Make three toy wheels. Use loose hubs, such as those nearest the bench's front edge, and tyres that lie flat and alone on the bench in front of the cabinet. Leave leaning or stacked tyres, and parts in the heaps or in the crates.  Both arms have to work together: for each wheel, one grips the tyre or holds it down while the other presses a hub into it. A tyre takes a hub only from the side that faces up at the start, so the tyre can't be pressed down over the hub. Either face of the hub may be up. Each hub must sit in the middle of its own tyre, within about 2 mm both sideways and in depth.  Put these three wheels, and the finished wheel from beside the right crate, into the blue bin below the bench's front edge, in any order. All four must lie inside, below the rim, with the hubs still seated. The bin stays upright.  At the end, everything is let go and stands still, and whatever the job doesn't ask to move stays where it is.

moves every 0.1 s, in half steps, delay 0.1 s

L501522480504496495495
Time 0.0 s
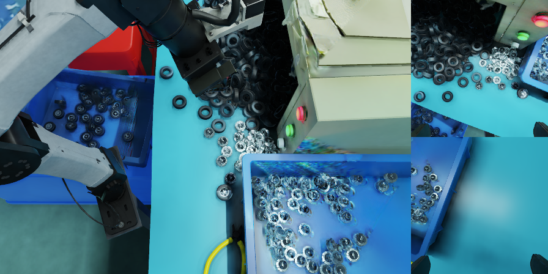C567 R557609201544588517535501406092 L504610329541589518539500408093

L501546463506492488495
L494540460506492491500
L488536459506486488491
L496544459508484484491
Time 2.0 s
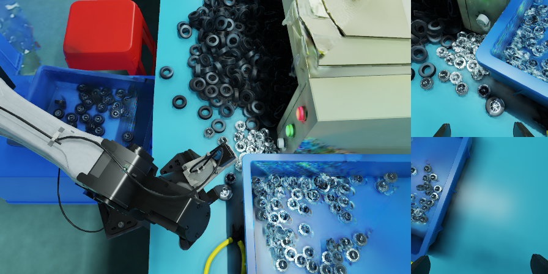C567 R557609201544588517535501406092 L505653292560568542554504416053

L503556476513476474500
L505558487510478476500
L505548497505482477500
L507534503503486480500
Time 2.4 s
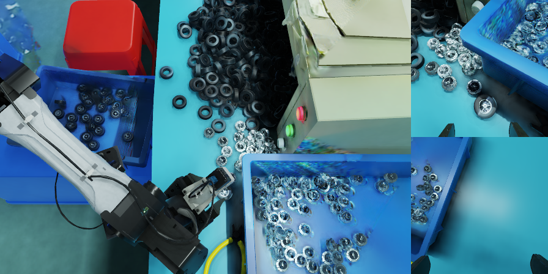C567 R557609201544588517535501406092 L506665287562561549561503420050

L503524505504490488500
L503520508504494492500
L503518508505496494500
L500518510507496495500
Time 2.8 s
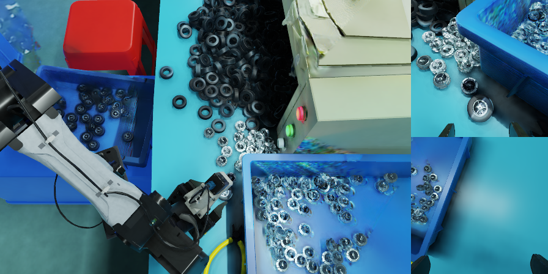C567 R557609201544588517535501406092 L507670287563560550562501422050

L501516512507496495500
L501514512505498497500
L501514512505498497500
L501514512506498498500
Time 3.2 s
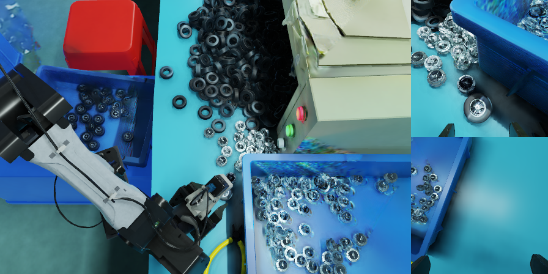C567 R557609201544588517535501406092 L508672286564559550562499422050

L499514513507498500500
L499508513507498500500
L498502514507498500500
L498498514507498500500
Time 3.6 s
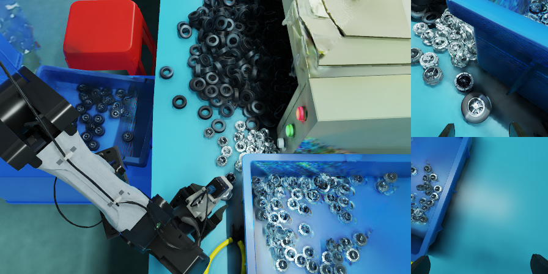C567 R557609201544588517535501406092 L508674286564559550562499422050

L499498513507498500500
L499498513506496498500
L499498513506496498500
L499498513506498498500
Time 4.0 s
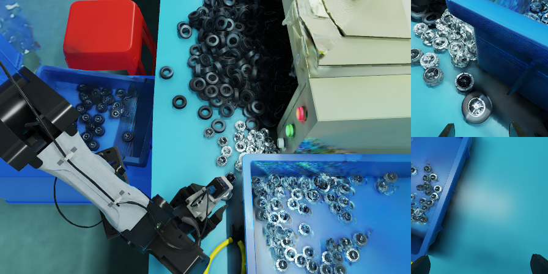C567 R557609201544588517535501406092 L508674287563559551562500422050

L499498508
L499498506
hold
hold
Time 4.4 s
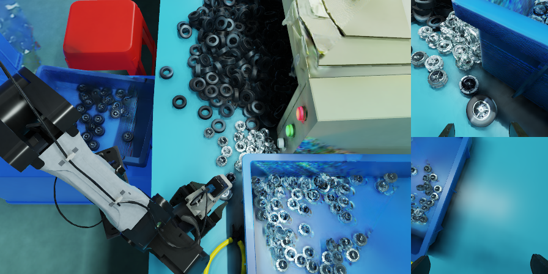C567 R557609201544588517535501406092 L507674288563557552563502422050

hold
hold
L508514504
L511526509
L506534513
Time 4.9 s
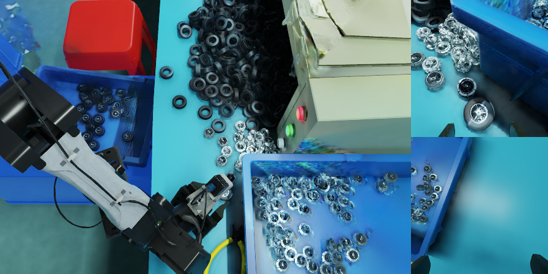C567 R557609201544588517535501406092 L509675288565556552564498423050

L502534513504502509500
L504528509503502508500
L505526507500504507500
L504524502500504507500
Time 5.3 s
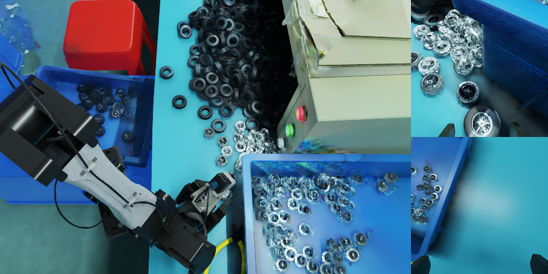C567 R557609201544588517535501406092 L511679291564555553564499423050

L501522502501504509500
L504522502500504507500
L505522504497504507500
L504520502499504508500
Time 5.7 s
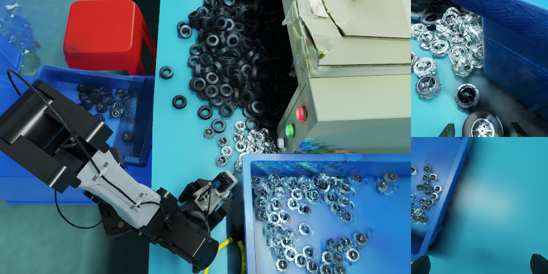C567 R557609201544588517535501406092 L512681292564555554564499423050

L499516498499504508500
L498512494499504506500
L500510493498504504500
L498510494
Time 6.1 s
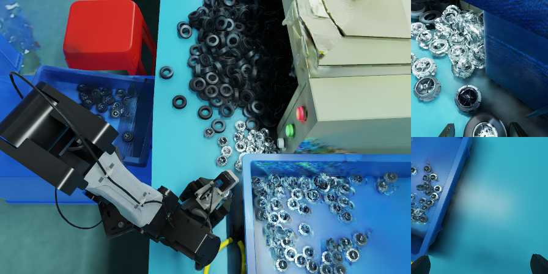C567 R557609201544588517535501406092 L512682292564555554564501423050

L498508494
L498508494
L499506496
L500504497
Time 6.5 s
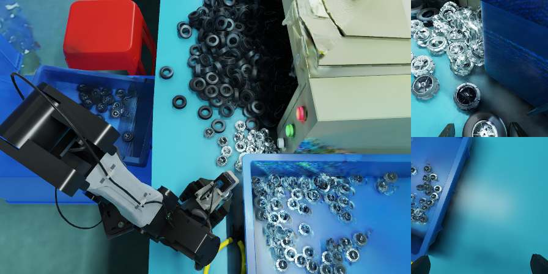C567 R557609201544588517535501406092 L512683292563557553563502422050

hold
hold
hold
hold
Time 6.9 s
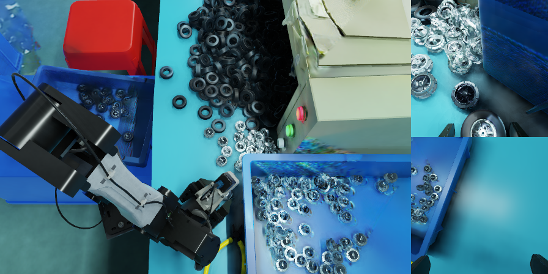C567 R557609201544588517535501406092 L512683292563557552563501422050

L500498500500500500475
L500498500500500500475
L500498500500500500488
L500498500500500500489
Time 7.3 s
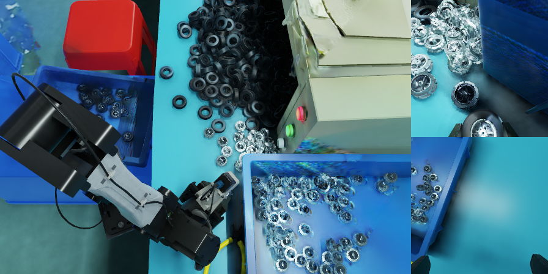C567 R557609201544588517535501406092 L512683292563557552563501422036

L500498500500500500489
L500498500500500500489
L495490496
L493480493
L492466486
L498456477494498492490
L508446470489496488490
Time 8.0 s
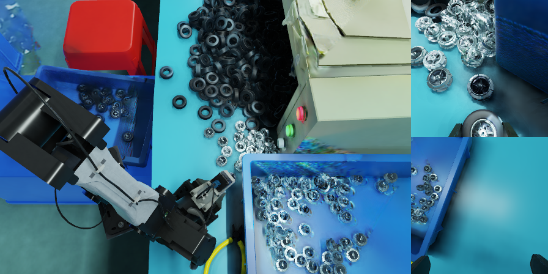C567 R557609201544588517535501406092 L507682293559560554561511422036

L512442469485496486490
L514444471480496489490
L512448472476496497490
L510452473472496502490
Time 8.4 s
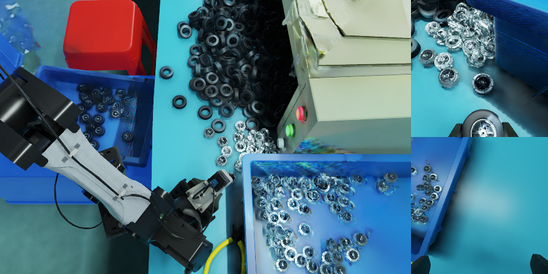C567 R557609201544588517535501406092 L505674291556564552562509422036

L509452474469498508490
L504456492464492511490
L503458505462488515490
L503466518462486515490
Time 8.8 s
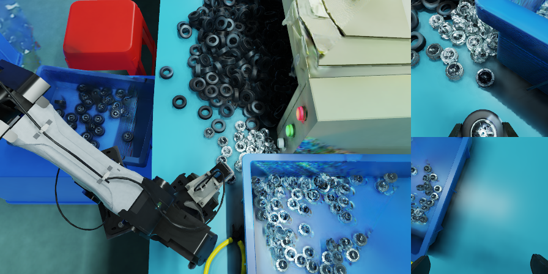C567 R557609201543588517535501406092 L503670293547575547566506425036

L502472523463486514490
R483504522506496501500 L501478529466488511490
R466508541510494503500 L504478529468490510490
R449508560516492501490 L506480525471494508490
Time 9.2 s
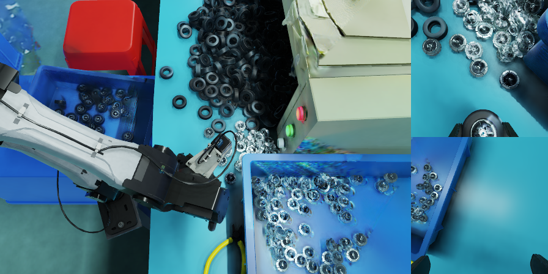C567 R555611204540590519538503407090 L499668301531587539575502434036

R441500569520492498490 L511478522475496506490
R442496568523492498494 L511478519478498503490
R444498569523494501493 L512478521481496504490
R443502572524494503494 L511478526481494504490
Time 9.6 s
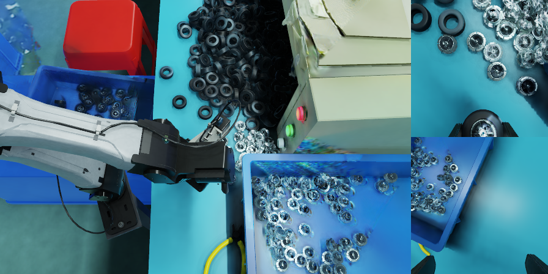C567 R547613213538588527543509410080 L498667306524592532579501438036

R449500563521496502500 L512480524482496503490
R448500561522496504494 L508482529481494504490
R447500564522496504494 L505482535480492507490
R456500553520496503500 L510482527483494504490
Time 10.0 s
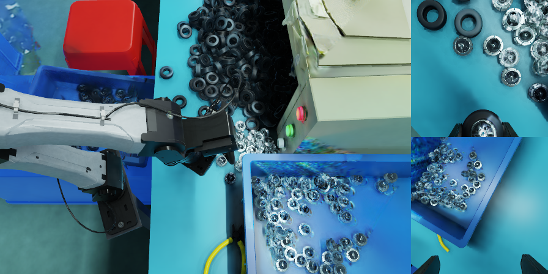C567 R538615224535586537548518414072 L496667312515596525583501445036

R455500551520498503495 L508482531481494504490
R450502557521496502495 L503482539477492506490
R458500544517498503500 L507482534482492503490
R458500544518500505494 L507482537484494502490
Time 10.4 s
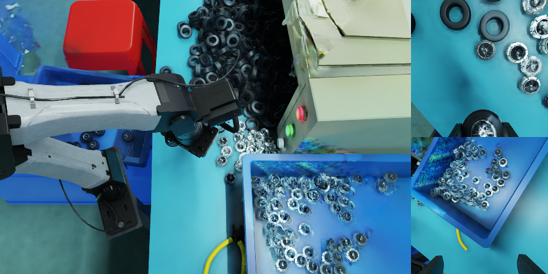C567 R530616234530583547553527419067 L493666319506599515587502451036

R456502553520498503494 L498482546482490503490
R461502542515500504500 L500484542486492500490
R460504540515500504494 L496484547490492497490
R459504549518500502494 L489484554492490496490
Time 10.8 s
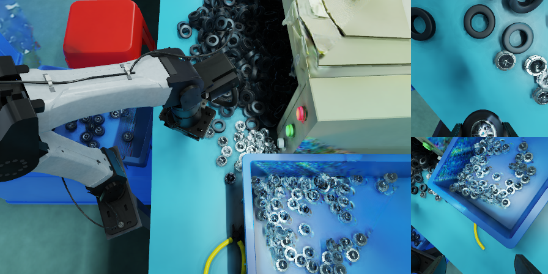C567 R524618242526580553555533423061 L490665325502600509590502457036

R461504542516500501500 L491484553495490496490
R458508542516500506494 L486486554497490495490
R457510547519500506494 L478484559498488494490
R461508542516500506500 L480484555498490494490
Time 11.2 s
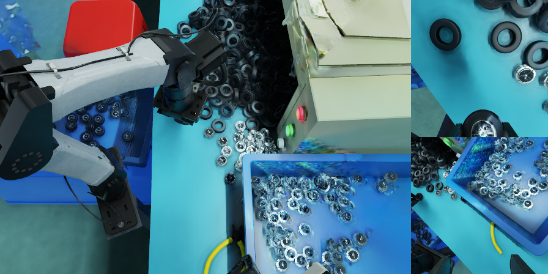C567 R516621251522576561558540430053 L485665334500600506594502466036

R460512540518504512500 L476486556498490494490
R459512546523506515500 L468488562498488494490
R464510535518506515500 L472488554498490494490
R466510531518508519500 L468488552499490496490
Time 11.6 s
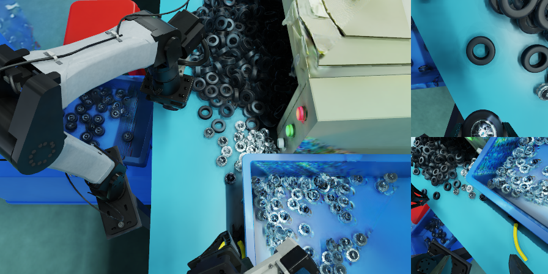C567 R509625259516572568557550434053 L477665342500600504597502475036

R465508537522510521500 L460490555501488494490
R468510530518508519500 L464490553501488494490
R468512527518508522500 L460492550501488494490
R469510529519508521500 L452492553501488494490
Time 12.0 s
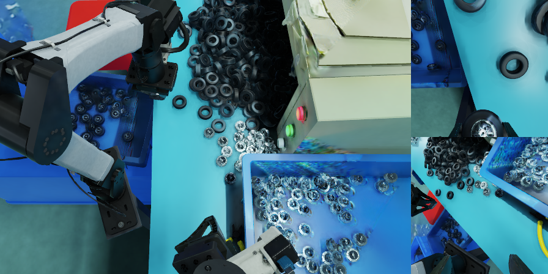C567 R504628266511565575549562439053 L467666349499600502599502484036

R470510526517508520500 L456492548501488494490
R470510524517506520500 L451494545501488494490
R472510527517506520500 L443494545501488494490
R475514523514506520500 L444496542502488496490
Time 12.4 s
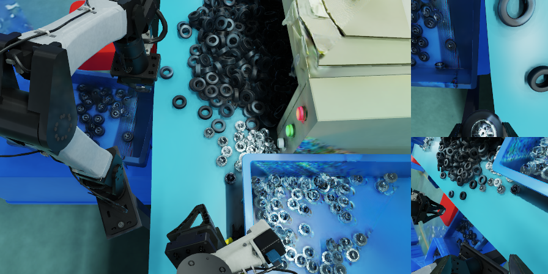C567 R499630271507559581541572444053 L457667354499600500600501494036

R472516522513504518500 L443498540502488496490
R471518525513504518500 L437498539502488496490
R475518523510504517500 L437498539504488495490
R478518521510504517500 L435506536505488497490
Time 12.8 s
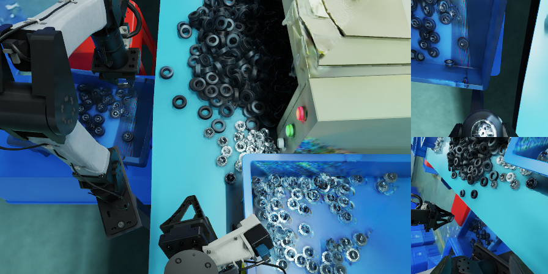C567 R495633275503553585534579449053 L445668357499600497600502503036

R478516521512506516500 L432512536505486497490
R477516519512504516500 L429516535505486497490
R478516518509504516500 L433528533505486497490
R481514518509506516500 L438538534505486497490
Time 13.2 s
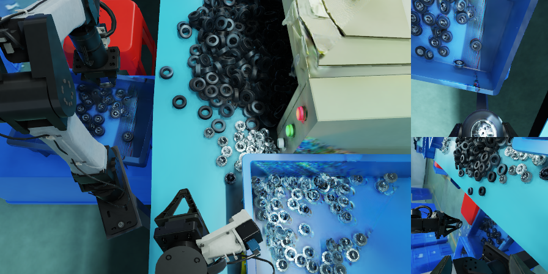C567 R492635278501548588528584454053 L434673359499600497599501512036

R481514518509506513500 L440548530502486496490
R488512514507506510500 L458538520500490497490
R490512514507504510500 L468546517502494496490
R488510518509504513500 L473558517
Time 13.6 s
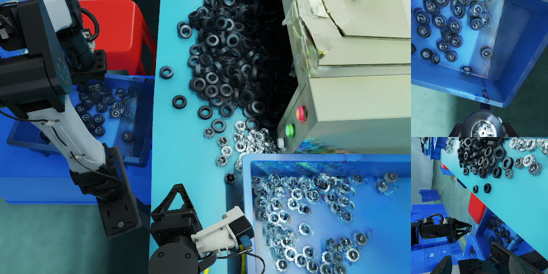C567 R490637281499544590523588458053 L426680363499600498598501519036

R485514518509504513500 L474570508
R483518517509504513500 L484582494495500496490
R484518519509504513500 L490584497
R485516518506504513500 L495574496
